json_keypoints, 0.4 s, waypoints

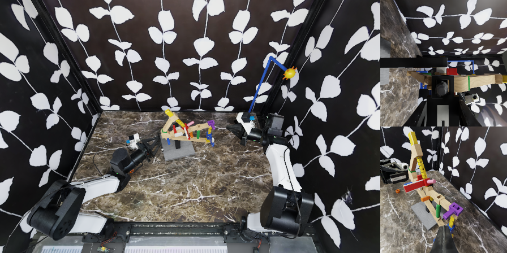R 367 -230 297, 48 86 -19, 88 -46 12, 0. L 345 100 214, 72 -69 2, -2 1 100, 39. Camera -118 -48 892, 64 -1 -77, 0 -100 1
{"right": {"points": [309.1, -332.5, 320.2, 357.7, -225.0, 295.8, 375.3, -234.3, 298.2]}, "left": {"points": [258.5, 183.0, 211.2, 344.4, 100.1, 243.2, 345.4, 99.4, 184.0]}}

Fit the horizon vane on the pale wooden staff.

{"right": {"points": [309.5, -332.4, 320.8, 358.0, -225.0, 296.1, 375.6, -234.2, 298.6]}, "left": {"points": [260.5, 179.0, 209.3, 346.8, 95.9, 221.6, 347.1, 95.6, 201.6]}}
